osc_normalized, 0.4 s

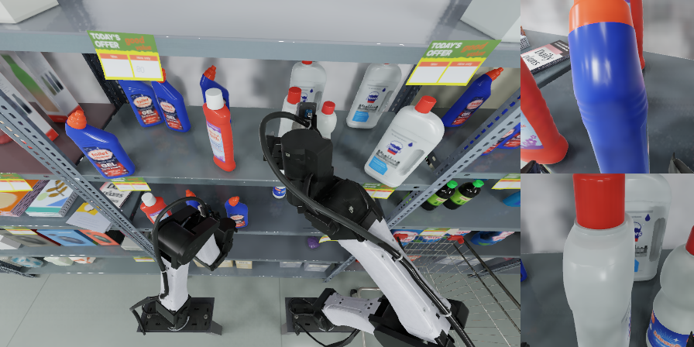R 311 -96 566, 98 -4 -18, -5 -100 -2, 91. L 331 216 128, 75 64 -17, 62 -76 -16, 74. Camera -70 -11 898, 63 -2 -78, 0 -100 2

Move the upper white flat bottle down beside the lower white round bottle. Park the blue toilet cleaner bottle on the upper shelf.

[-0.157, -0.391, -0.011, -0.016, 0.020, 0.126, -0.99, -0.107, -0.108, 0.031, -0.113, 0.140, -0.365, -0.63]
